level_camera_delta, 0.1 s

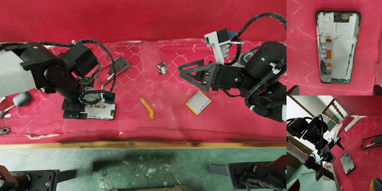R 114 335 226, -98 8 20, 20 72 67, 94. L -196 476 181, 1 100 3, -6 3 -100, 94. Camera 554, 1 91 41, 100 -1 0

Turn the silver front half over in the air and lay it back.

R465482496511490523500 L503508496498505502500
